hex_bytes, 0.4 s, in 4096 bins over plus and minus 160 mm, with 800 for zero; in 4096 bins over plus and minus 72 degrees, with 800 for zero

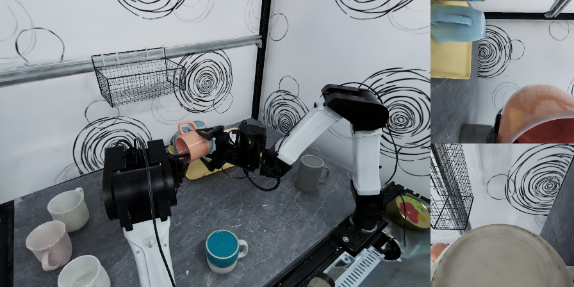R -48 413 651, -84 1 54, 1 100 0, 87. L -90 452 627, 53 4 85, 2 -100 4, 9. Camera 615, 0 54 84, 100 0 0

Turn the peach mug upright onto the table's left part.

80280D8007FC80180E0007F880680B800802803FFF
